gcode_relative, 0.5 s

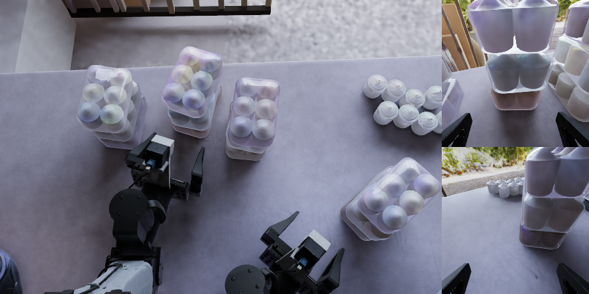R 371 -147 47, 73 -64 -25, -66 -75 1, 94. L 537 100 47, 93 -30 -22, -31 -95 -2, 94. Camera 304 2 753, 31 2 -95, 0 -100 -2

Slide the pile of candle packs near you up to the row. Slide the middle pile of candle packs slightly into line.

T1 G91 G1 X0.3 Y-13.5 Z-5.0 A0.2 B0.1 C-2.0 S94.6
T2 G91 G1 X-0.4 Y0.2 Z-0.1 A-0.1 B0.2 C0.1 S94.6
